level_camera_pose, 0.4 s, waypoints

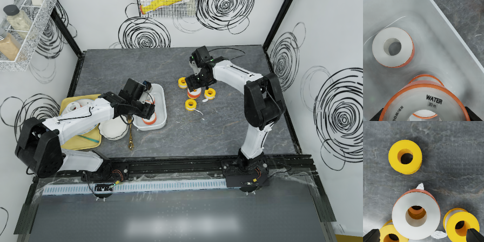R 78 736 586, -18 90 39, 92 1 40, 90. L -164 736 446, 21 86 46, 91 0 -41, 71. Camera 841, 0 89 46, 100 0 0
R519684397482590539592501540090 L459684362521586546591500459071

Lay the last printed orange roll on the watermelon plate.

R516689398484590541593499537090 L428683358515585551596500473030
